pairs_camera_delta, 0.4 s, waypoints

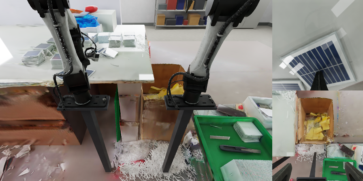R 273 -363 591, 1 37 93, 100 -2 0, 92. L -308 -108 768, -5 71 70, 71 52 -48, 0. Camera 1205, 0 -77 -64

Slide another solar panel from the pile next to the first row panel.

R: position x=+0 y=+0 z=+0 rotation rx=+0.1 ry=+0.1 rz=+0.3 grip=+1 | L: position x=+0 y=-19 z=-16 rotation rx=-1.6 ry=+0.9 rz=+1.0
